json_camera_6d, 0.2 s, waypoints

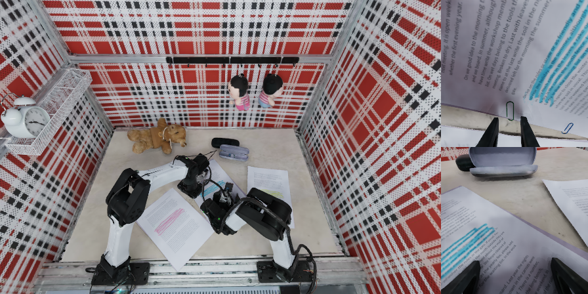R 39 226 959, 21 -42 88, 97 20 -14, 79. L -131 224 945, -2 63 78, 84 43 -33, 25. Camera 899, 1 -63 -78
{"right": {"position": [0.039, 0.226, 0.959], "rotation": [0.120, -0.886, -0.448, 0.970, 0.201, -0.138], "gripper": 0.079}, "left": {"position": [-0.131, 0.224, 0.945], "rotation": [0.537, -0.648, 0.540, 0.843, 0.426, -0.328], "gripper": 0.025}}

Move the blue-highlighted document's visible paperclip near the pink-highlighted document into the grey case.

{"right": {"position": [0.036, 0.238, 0.966], "rotation": [0.113, -0.917, -0.384, 0.975, 0.176, -0.134], "gripper": 0.078}, "left": {"position": [-0.129, 0.229, 0.957], "rotation": [0.541, -0.650, 0.534, 0.841, 0.428, -0.331], "gripper": 0.025}}
